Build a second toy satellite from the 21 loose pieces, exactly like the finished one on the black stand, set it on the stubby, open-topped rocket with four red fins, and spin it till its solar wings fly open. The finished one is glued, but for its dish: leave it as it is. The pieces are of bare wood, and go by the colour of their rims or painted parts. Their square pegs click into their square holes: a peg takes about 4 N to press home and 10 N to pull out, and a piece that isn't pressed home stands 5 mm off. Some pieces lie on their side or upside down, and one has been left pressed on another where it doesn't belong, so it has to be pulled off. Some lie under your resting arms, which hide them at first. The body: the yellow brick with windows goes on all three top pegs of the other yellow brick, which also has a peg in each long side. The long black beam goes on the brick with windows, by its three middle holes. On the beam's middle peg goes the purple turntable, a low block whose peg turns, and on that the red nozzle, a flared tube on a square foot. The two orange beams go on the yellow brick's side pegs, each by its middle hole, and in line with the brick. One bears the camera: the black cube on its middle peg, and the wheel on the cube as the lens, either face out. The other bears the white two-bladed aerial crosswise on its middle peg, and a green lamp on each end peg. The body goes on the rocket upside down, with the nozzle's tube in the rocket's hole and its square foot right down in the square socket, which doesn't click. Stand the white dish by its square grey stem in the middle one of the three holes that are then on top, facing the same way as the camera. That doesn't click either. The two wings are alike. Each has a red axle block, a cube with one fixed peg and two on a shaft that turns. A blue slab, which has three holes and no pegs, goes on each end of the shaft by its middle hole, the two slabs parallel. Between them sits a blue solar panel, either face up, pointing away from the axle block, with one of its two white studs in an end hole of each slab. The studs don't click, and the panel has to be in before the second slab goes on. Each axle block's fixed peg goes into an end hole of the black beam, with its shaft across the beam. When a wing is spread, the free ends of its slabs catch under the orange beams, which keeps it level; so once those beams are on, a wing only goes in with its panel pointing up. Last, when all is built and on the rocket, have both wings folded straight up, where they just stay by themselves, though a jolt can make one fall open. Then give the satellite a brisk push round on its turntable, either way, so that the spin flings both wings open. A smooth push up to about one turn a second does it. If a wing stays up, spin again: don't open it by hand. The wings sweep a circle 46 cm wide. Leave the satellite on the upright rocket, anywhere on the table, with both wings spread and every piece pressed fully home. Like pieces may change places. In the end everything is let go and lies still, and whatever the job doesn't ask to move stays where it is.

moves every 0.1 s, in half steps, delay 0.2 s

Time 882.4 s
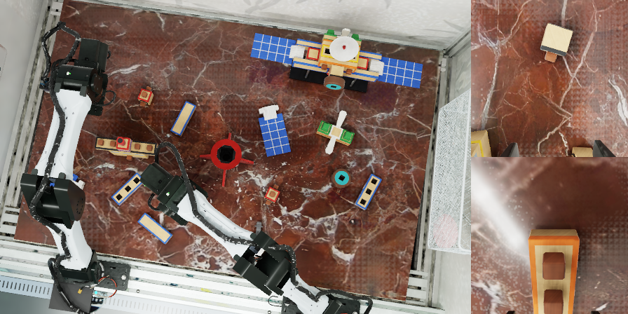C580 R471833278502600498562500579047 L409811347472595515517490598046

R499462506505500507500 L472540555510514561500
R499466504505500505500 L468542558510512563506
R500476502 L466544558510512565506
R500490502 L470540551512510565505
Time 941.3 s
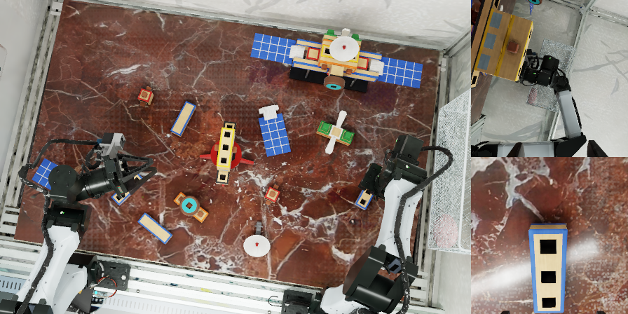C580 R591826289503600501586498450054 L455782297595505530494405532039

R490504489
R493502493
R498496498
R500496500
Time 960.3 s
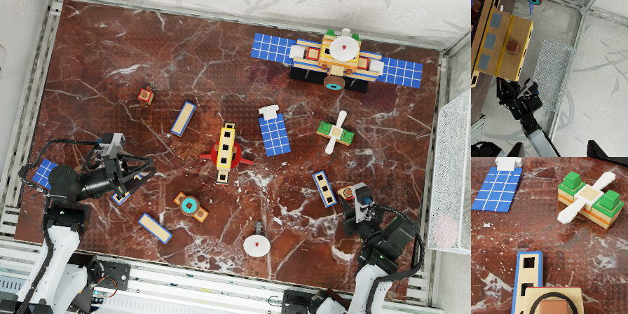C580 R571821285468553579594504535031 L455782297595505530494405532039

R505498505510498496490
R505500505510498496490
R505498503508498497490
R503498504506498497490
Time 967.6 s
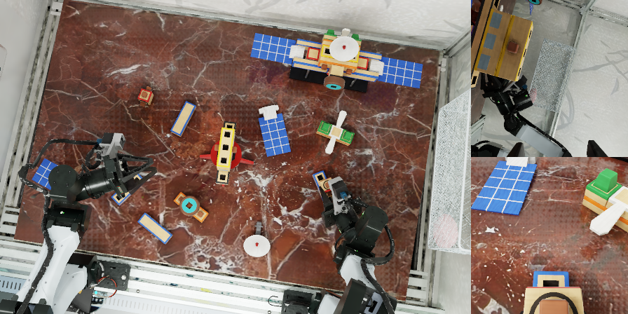C580 R561832292467548581592499538031 L455782297595505530494405532039

R499512494
R497512494
R497512494
R497512494
R499502496498502500490
R502494498
R502484498
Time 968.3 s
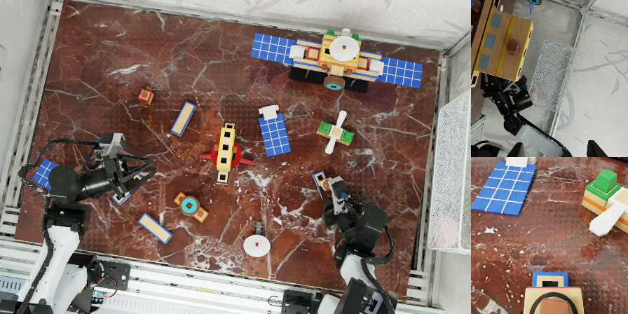C580 R561832292467548581592499538031 L455782297595505530494405532039

R500474498
R500482502
R503488508
R504492514508500499490
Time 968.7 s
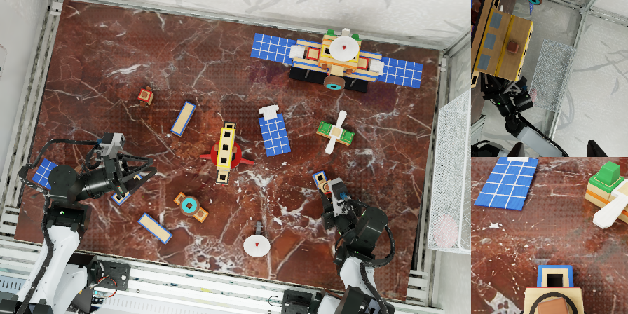C580 R560832290468552579593502537031 L455782297595505530494405532039

R504496514508500499490
R504494514508500497490
R504494510506502497490
R503494508
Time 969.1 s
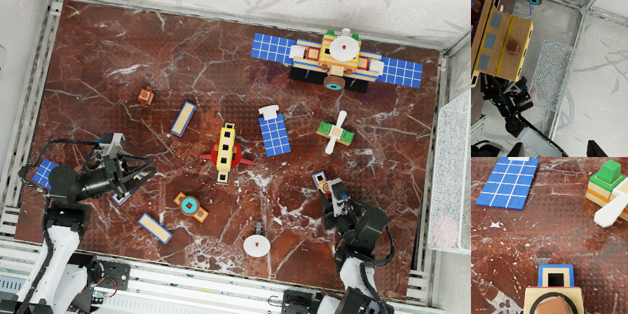C580 R560832290467551579593502537031 L455782297595505530494405532039

R503494508
R503494508
R503494508
R503494508
R503494508
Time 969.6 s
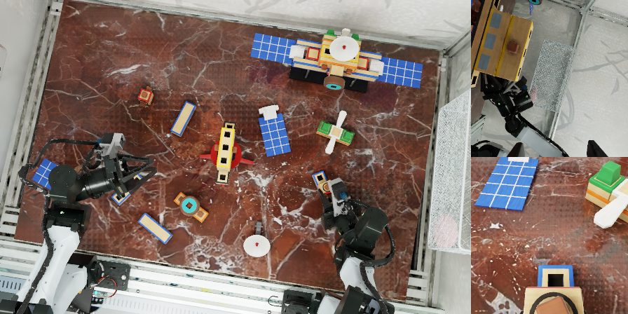C580 R560832290467551580593502537031 L455782297595505530494405532039

R503494508
R503494506
R503494506
R503494506
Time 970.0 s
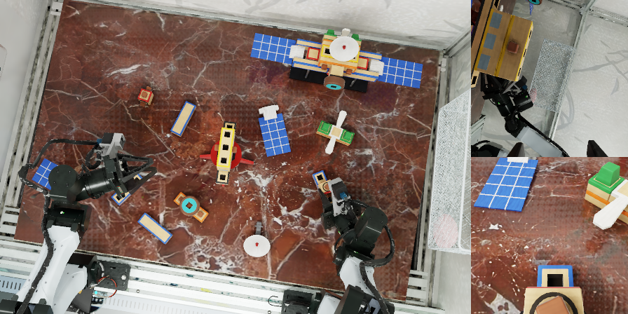C580 R560832291468551580593501537031 L455782297595505530494405532039

R503494506
R502488502
R502480500500500500490
R504480501
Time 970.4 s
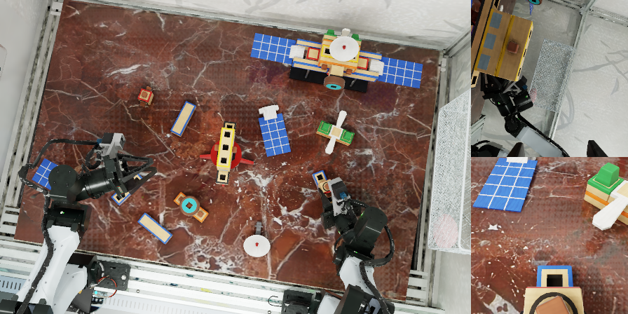C580 R560832291468551580593501537031 L455782297595505530494405532039

R507480503504500499490
R505486507506500499490
R504490510508498499490
R504494510508498499490
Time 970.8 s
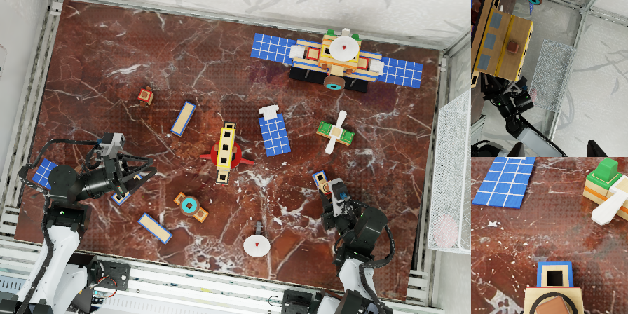C580 R560832290469552579593501536031 L455782297595505530494405532039

R504496510508498499490
R503496506
R502496502
R500496500
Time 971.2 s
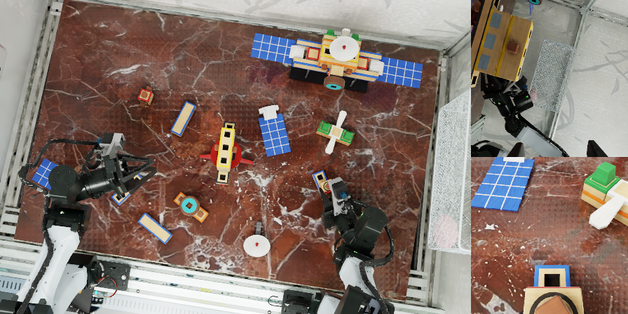C580 R561832291469551581593500536031 L455782297595505530494405532039

R500496500
R500496500
R500496500
hold
R500496500
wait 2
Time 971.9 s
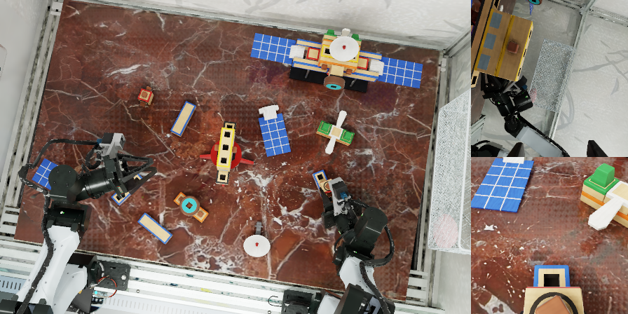C580 R561832291469550581593500536031 L455782297595505530494405532039

R500496502
hold
R498496502
R498496502
R498496502
R498496502
R498496502
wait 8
R498490502
R496482503
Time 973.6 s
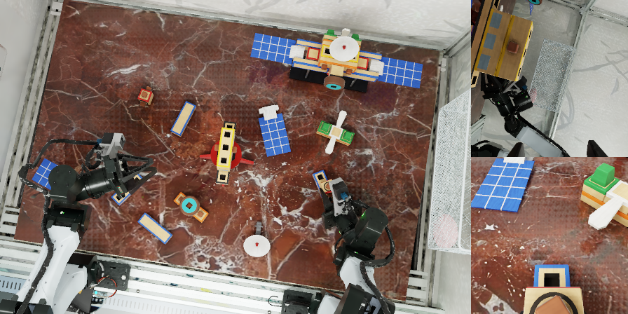C580 R561832291469550581593500536031 L455782297595505530494405532039

R499480506
R502480512504500497490
R504486514
R504490512
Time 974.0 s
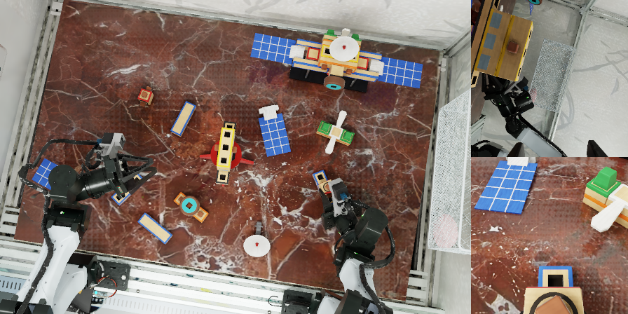C580 R560830291468550581593500537031 L455782297595505530494405532039

R503498508
R503504506
R503508504502500498490
R501512504
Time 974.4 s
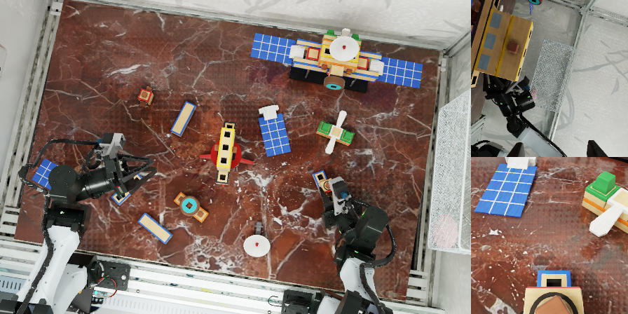C580 R560830291468550580593501537031 L455782297595505530494405532039

R501506504
R503500504
R503498504
R500498502
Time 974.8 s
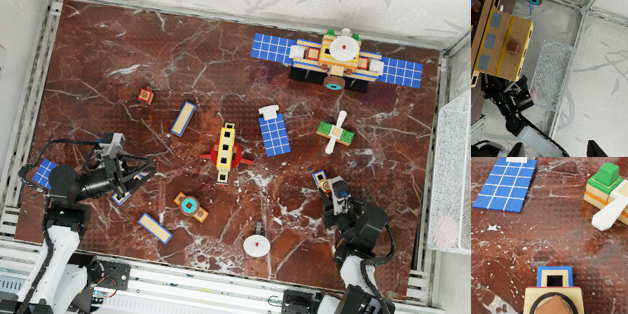C580 R560832291468551580593502537031 L455782297595505530494405532039

hold
hold
hold
hold
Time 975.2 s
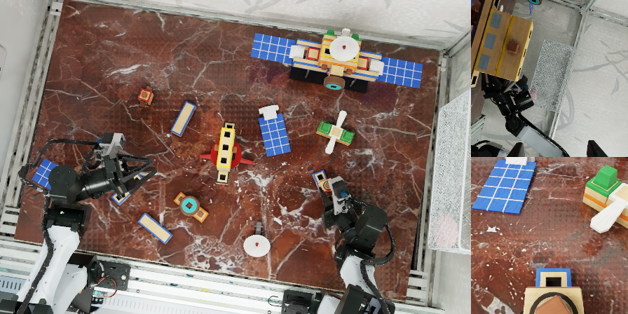C580 R560832291468550580593500537031 L455782297595505530494405532039

hold
R500504500498502500490
R502508498496502501490
R501512496494502503490
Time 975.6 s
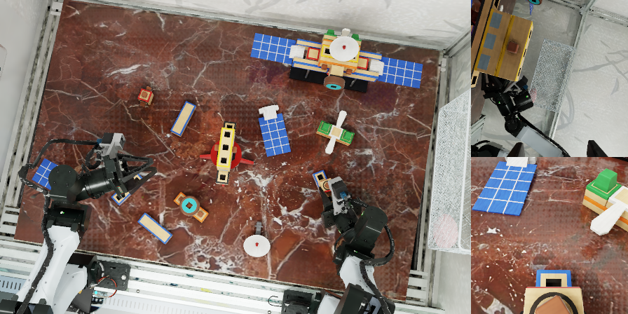C580 R560831292468549581593499537031 L455782297595505530494405532039

R501514496494502503490
R502510498494502503490
R501508496
R503508495494502501490
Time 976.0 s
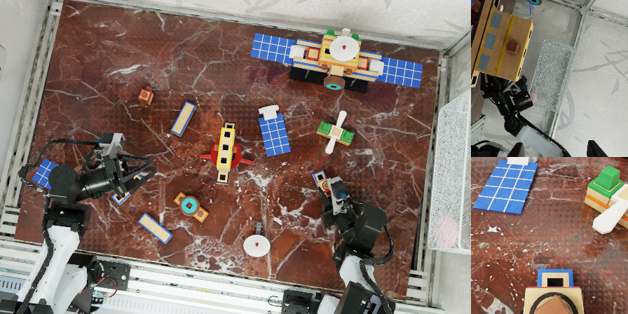C580 R560832292467550580593500538031 L455782297595505530494405532039

R503508495494502501490
R503508495494502503490
R501508496494502503490
R501508496494502503490
R499508496
R501508496
R499508496
R499508496
R499508496
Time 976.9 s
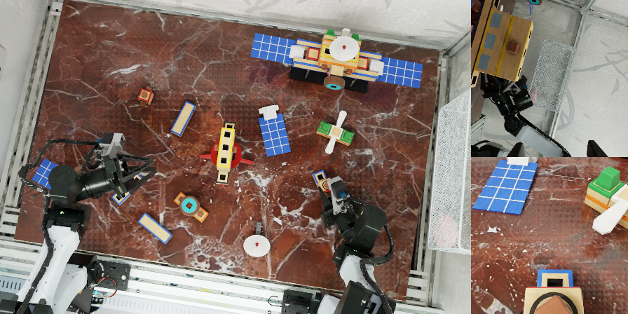C580 R560832292467550580593500538031 L455782297595505530494405532039

R499508496
R500510498498502500490
R502514500502502498490
R502514498
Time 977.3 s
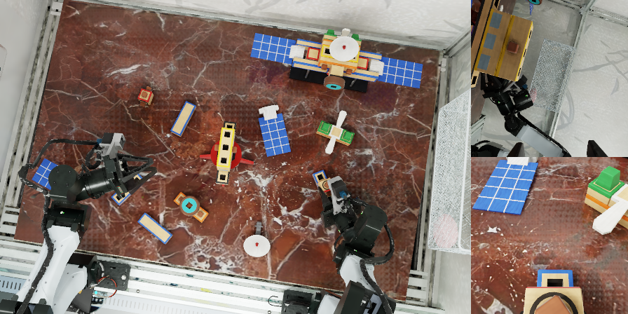C580 R560832292467550580593501538031 L455782297595505530494405532039

R501512496
R501514492
R503514491
R503514491
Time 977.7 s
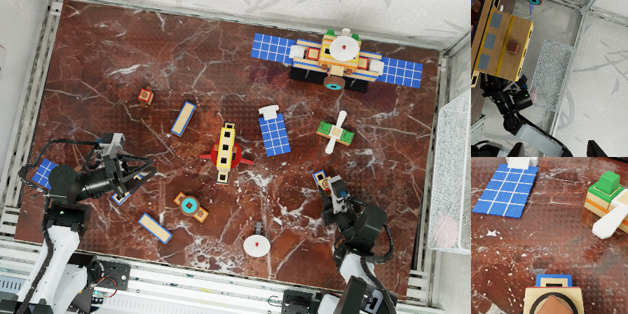C580 R560832293466548581592500538031 L455782297595505530494405532039

R503514491
R503514491
R503514491
R502514490
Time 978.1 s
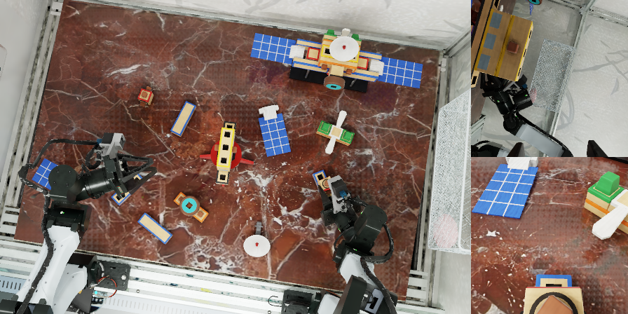C580 R560832293466548581592500538031 L455782297595505530494405532039

R500514490
R501506494498502498490
R499500496
R504488497
R506478497
R508476497
R508476501
R509474509506500497490
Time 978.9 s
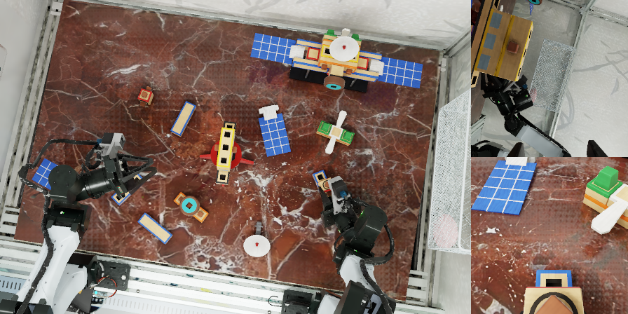C580 R560832291468551580593502537031 L455782297595505530494405532039

R508474513509500495490
R506480513509500495490
R506486511511498494490
R505490509509498495490
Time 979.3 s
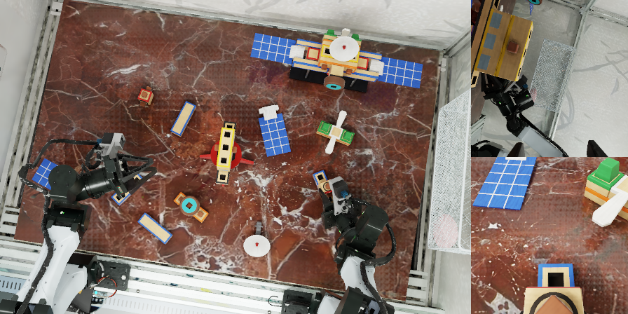C580 R560832291468553579593503536031 L455782297595505530494405532039

R505494507509498495490
R505494507509500495490
R505494505509500495490
R503494504507500495490
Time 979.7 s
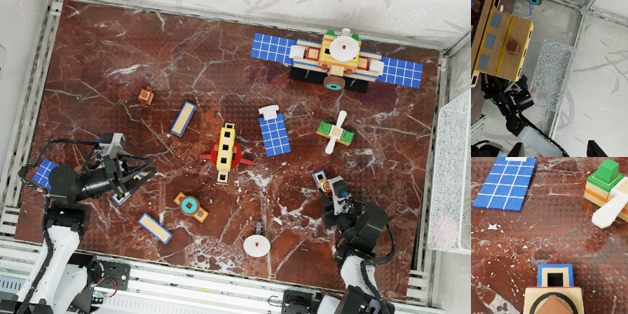C580 R560832291467552579593503537031 L455782297595505530494405532039

R503494504506500497490
R503494504506500497490
R503494504506500497490
R503494504506500497490
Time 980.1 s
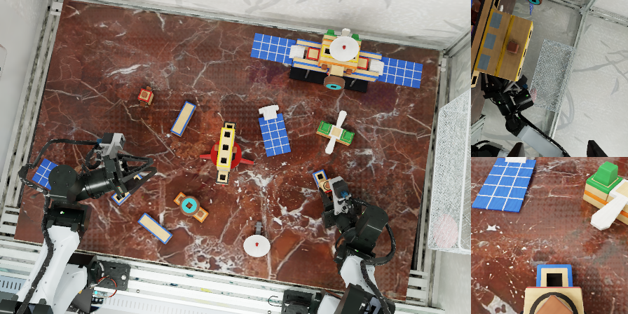C580 R561832291468551580593502537031 L455782297595505530494405532039

R503494504
R503494504
R503494504
R503494504
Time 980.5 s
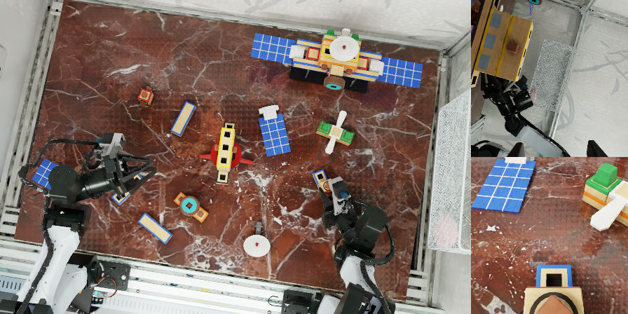C580 R561832291468550580593501537031 L455782297595505530494405532039

R503494504
R503494504
R503496504
R502496502
R502496502
R500496502
R498496502
R498496502
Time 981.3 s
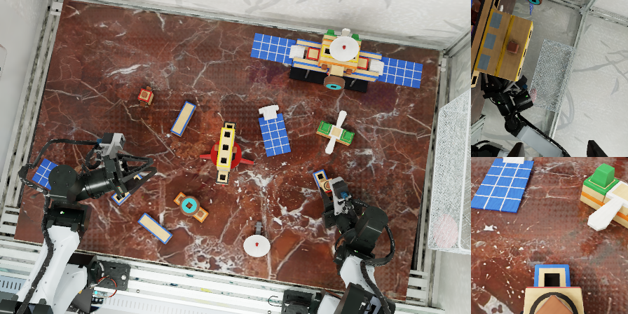C580 R561832291469550581593500536031 L455782297595505530494405532039

R498496502
R498496502
R498496502
R498496502
R498496502
R498496502
R498488502
R498480502
R497478507
R497480509502498500490
R500488510
R502490510
R499496508
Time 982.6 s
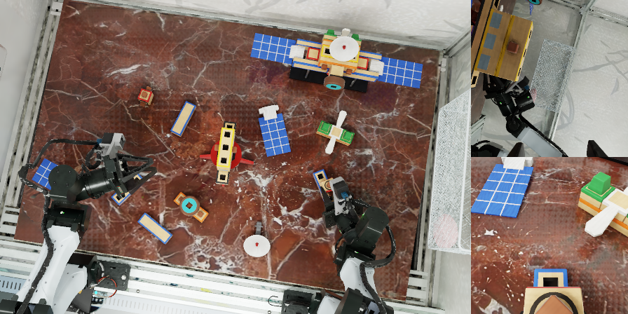C580 R561830292469549581593499536031 L455782297595505530494405532039

R499504504
R496510503
R496512501
R496506501
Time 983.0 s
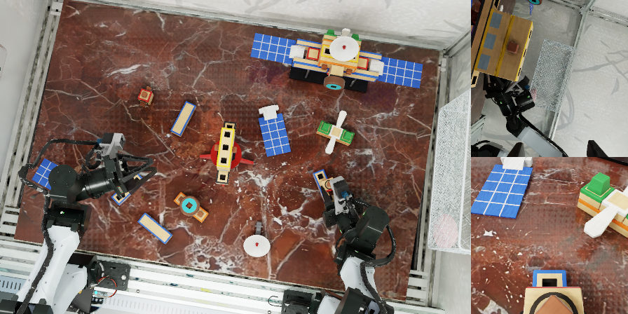C580 R561831292469550581593499536031 L455782297595505530494405532039

R496502501
hold
hold
hold
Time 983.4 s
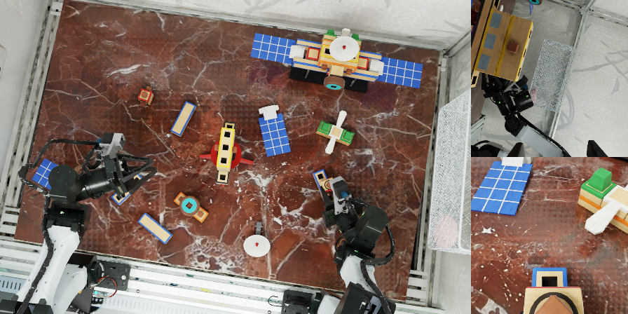C580 R561831292469549581593499536031 L455782297595505530494405532039

R496502501
hold
hold
hold
hold
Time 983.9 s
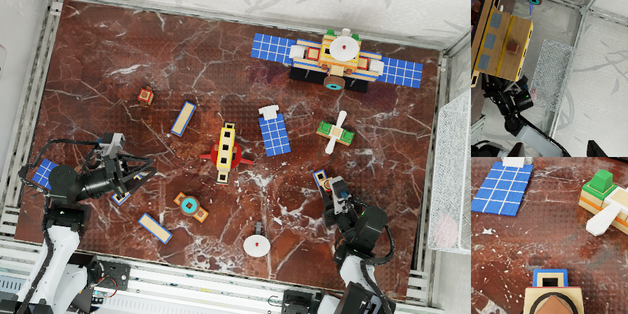C580 R561832292469549581593499536031 L455782297595505530494405532039

hold
R500504498496500503490
R499508496
R499510496494500503490
R497512496494500503490
R499508496
R499508496
R499508496
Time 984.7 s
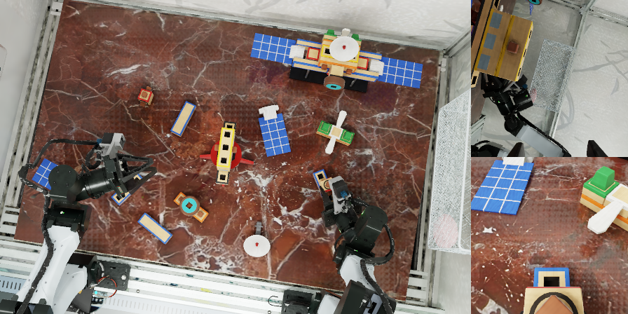C580 R561832292468550581593500536031 L455782297595505530494405532039

R499508496
R499508496
R499508496
R499508496
R499508496
R497508496
R497508496
R499508494
R499508494
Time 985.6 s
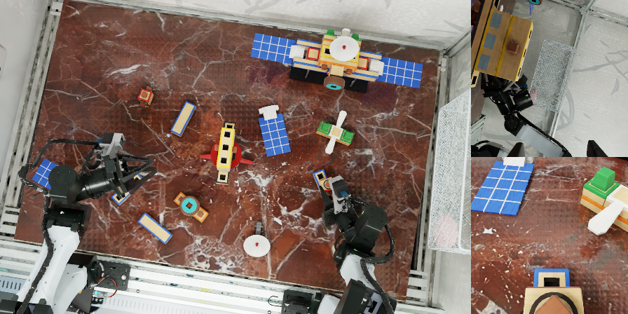C580 R561832292468549581593500537031 L455782297595505530494405532039

R499508494
R497508494
R499510496498500500490
R502514498500500498490
R500514498
R499514496
R501512494
R501512492
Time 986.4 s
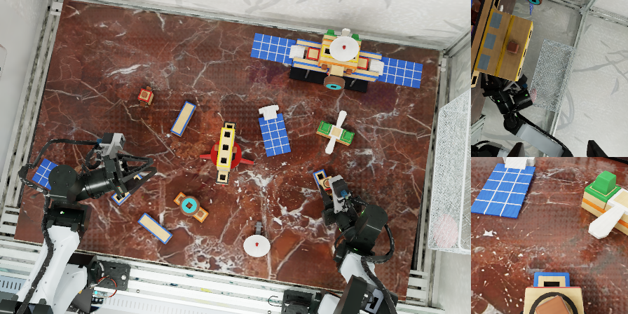C580 R561832293467548581593500538031 L455782297595505530494405532039

R501512492
R501512492
R501512492
R501512492
R501502494498502498490
R500490498
R505478495498500500490
R512466496
R523454494
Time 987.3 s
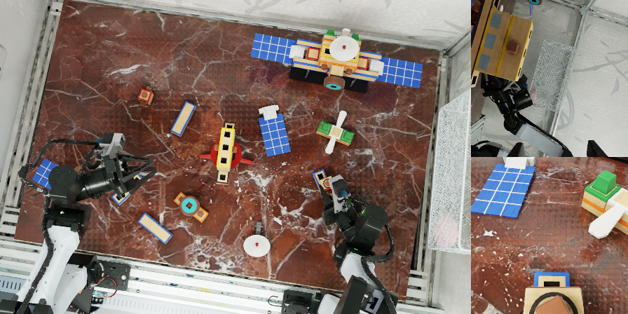C580 R560832292467550580593501537031 L455782297595505530494405532039

R532442495507500495490
R534434495511498492490
R530432495513494492490
R526442496513492494490
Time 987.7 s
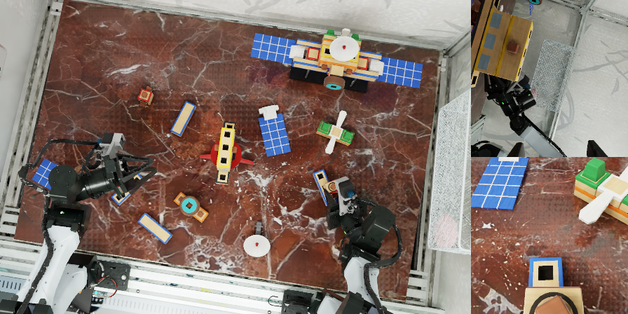C580 R565829290469554579594504534031 L455782297595505530494405532039

R522450497513492494490
R512464500513492494490
R509472505515492494490
R508476511519492491490
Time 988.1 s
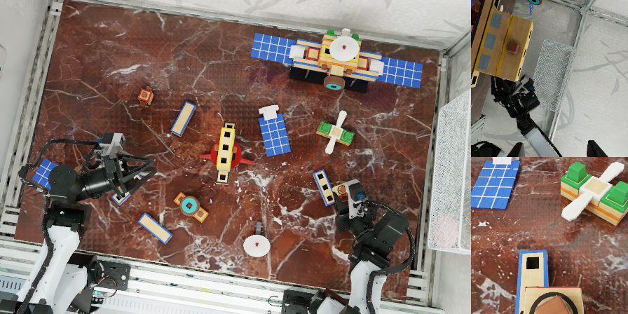C580 R569826287469555578594506533031 L455782297595505530494405532039

R510478513519492491490
R508476515519492491490
R508472515521494491490
R507468517521494491490
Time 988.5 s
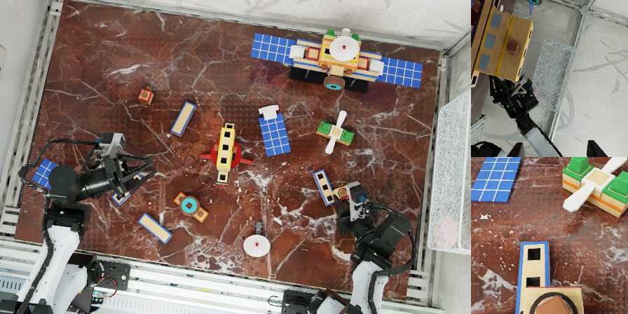C580 R569828286468556577594507534031 L455782297595505530494405532039

R507468517521494491490
R507468517521494489490
R507468517521494489490
R507470517519496491490
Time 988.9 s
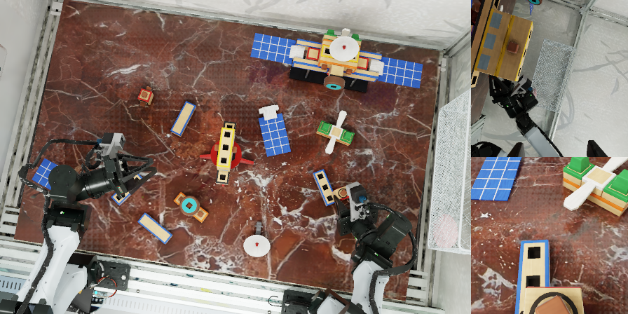C580 R569827286468555577594507535031 L455782297595505530494405532039

R506476513515498492490
R505482509511498494490
R503488506506500497490
hold
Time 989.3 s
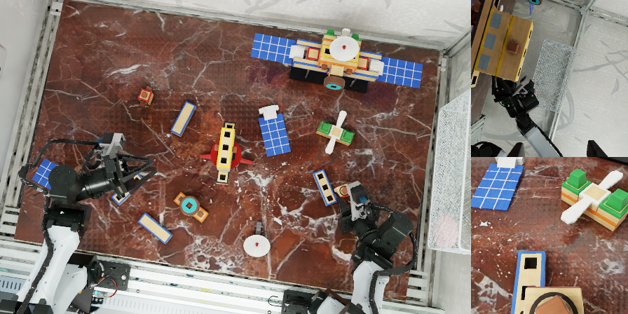C580 R570824288468550580593501537031 L455782297595505530494405532039

hold
hold
hold
hold
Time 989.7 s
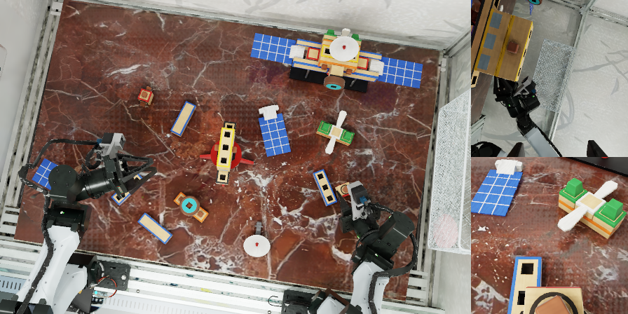C580 R570823288468549581593500537031 L455782297595505530494405532039

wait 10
R490506504
R479510509
R468514515
R469514519504500497490
R475512522506502497490
